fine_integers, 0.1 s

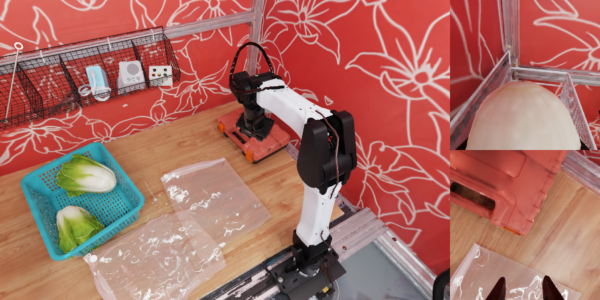R 365 -359 171, 15 -26 -95, -86 -52 0, 35. L 544 532 452, 98 17 -14, 18 -98 1, 71. Camera -88 2 742, 59 -32 -75, -47 -88 1
36489,-35885,17100,25820,-14571,3912,3530,54432,53193,45181,-22812,-2145,-19903,7110

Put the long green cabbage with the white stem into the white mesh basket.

36468,-35891,17078,25814,-14565,3894,3592,54356,53126,45476,-22751,-2045,-20020,6724
